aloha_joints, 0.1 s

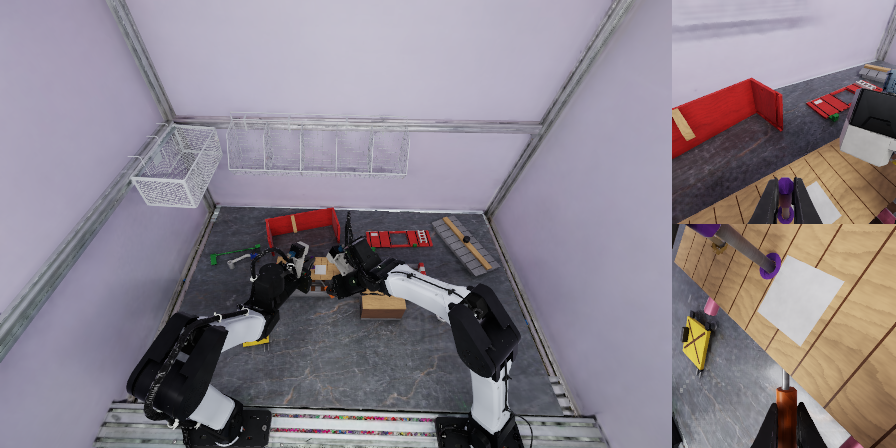R joints 40 117 83 -23 -26 17, 341 70 79, 11 65 -75, 52 -68 -51, 13. L joints -19 92 32 46 9 3, 403 133 147, 85 -47 -24, -48 -88 0, 10. Camera -51 50 859, 64 1 -77, 3 -100 1
[-0.335, 1.597, 0.559, 0.795, 0.161, 0.053, 0.11, 0.691, 2.037, 1.446, -0.400, -0.448, 0.299, 0.14]

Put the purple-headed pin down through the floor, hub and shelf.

[-0.333, 1.624, 0.552, 0.844, 0.163, 0.051, 0.00, 0.691, 2.037, 1.446, -0.400, -0.449, 0.299, 0.00]
